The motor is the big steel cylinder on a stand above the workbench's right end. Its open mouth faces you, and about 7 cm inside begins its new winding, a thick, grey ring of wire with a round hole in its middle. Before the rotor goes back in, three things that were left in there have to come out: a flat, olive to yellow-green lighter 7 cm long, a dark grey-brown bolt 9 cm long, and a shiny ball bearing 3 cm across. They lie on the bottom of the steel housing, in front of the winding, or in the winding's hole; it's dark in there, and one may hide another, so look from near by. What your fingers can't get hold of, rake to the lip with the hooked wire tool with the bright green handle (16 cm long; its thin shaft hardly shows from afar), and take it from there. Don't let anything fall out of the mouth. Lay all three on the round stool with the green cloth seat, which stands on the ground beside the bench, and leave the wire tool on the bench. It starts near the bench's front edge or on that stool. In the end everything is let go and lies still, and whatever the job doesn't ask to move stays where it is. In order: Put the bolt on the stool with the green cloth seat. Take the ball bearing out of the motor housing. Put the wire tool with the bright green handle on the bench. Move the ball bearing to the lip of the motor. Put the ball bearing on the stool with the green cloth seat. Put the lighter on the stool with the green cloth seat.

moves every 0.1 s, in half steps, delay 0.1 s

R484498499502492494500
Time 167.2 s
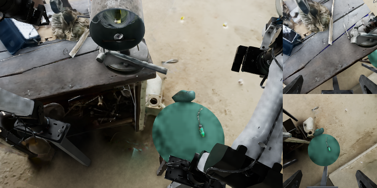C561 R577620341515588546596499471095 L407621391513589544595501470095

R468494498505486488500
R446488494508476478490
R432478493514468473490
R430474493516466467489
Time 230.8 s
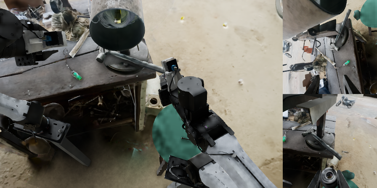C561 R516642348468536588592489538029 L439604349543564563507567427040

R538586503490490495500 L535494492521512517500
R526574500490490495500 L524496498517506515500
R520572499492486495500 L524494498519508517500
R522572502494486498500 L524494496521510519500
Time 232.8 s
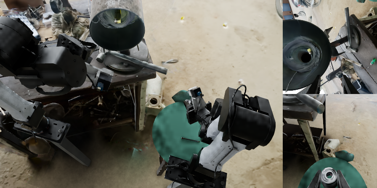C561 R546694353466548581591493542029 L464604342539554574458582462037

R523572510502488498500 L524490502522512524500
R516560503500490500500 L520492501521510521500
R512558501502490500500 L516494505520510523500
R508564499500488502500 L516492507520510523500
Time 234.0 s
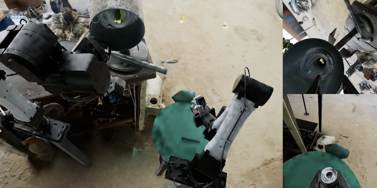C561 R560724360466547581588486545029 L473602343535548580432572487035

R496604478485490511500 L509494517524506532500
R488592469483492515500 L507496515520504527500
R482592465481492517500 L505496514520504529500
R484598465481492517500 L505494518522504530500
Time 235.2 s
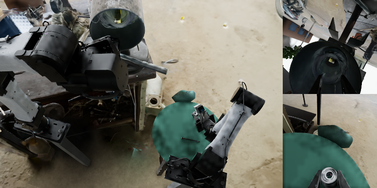C561 R568753364465550580586483548029 L478601350526539588410542508033

R463540455483496521500 L509494539523500542500
R463536455483496521500 L508496535519500537500
R461534455483496521500 L506494526516500531500
R461534455483496521500 L504496522514500527495
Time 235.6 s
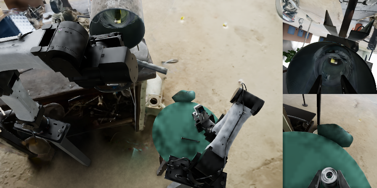C561 R568754364465550580586483548029 L479601355520536591404526511033

R461536455483496521500 L504498522512498525495
R465532459485496519500 L502498524512498523500
R474522470487498513500 L504500524512496523500
R487510485493498508500 L503500520510498523500
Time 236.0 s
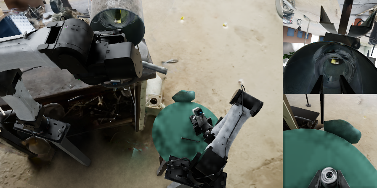C561 R564758360461551576586492550029 L479600358517534593402519511029

R494506494 L503502514509498519500
R498506496 L501500510507498515500
R498504498 L500498506505498510500
R498504496 L500498506505498508500
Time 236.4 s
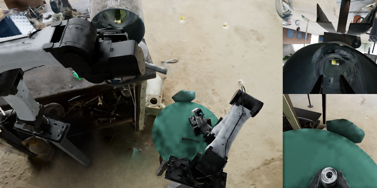C561 R564758359459551576586493551029 L480600359516533593402515511029

R500504496 L498500506505498510500
R500504496 L498502506505498510500
R498504498 L498502506505498508500
R498504498 L498502504504500506500
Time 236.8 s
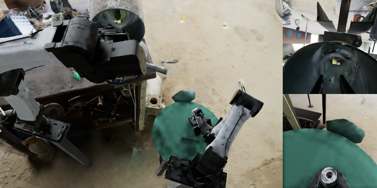C561 R564758359459551576586493551029 L480600359515532594401513511029

R500504496 L496500502
R502504496
R500504498
R500504498
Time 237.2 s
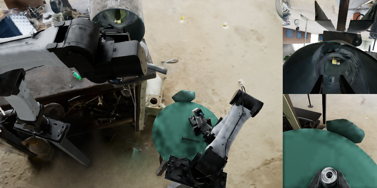C561 R564758359459551576586493551029 L480600360514531594401511511029

R500504498
R500504498
L498496500
L498496500
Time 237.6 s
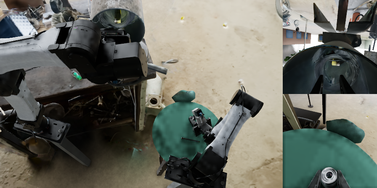C561 R564758359459551576586493551029 L480601360514531594401510511029

R502504498 L498496500
R502506498498502500490 L495496512500494496500
R502508498 L494496526502488496500
R500508498498500500514 L494498534504484494500
R500508498498502500514 L497500536504482494500
R500504500498500500510 L506506530504484496500
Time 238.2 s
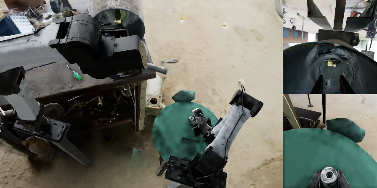C561 R564759359460552576586494550041 L478600364508530595401512505029

L510510527502486500500
R506478494 L508512523500490500500
R511452489 L507510521498492500500
R517426483498498498506 L507508517496494500500
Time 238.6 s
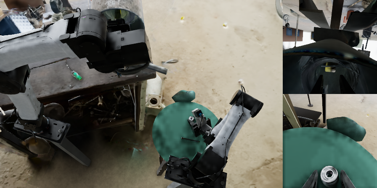C561 R563759356459554574587497550041 L477600369502529596401513498029

R534402496505496492506 L511508513496496500500
R545402517513494489500 L513510509494498502500
R553406520511492487506 L514516507494500504500
R550412507505490488506 L514516507492500503500
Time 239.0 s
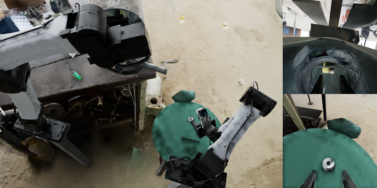C561 R568748354461557573587497549049 L477599371501529596401515496029

R548408497499490490500 L513518509492500503500
R538426501501490492500 L511518509492498503500
R534430498499488492505 L511518509492498503500
R529434492494488496505 L511516509494498504500
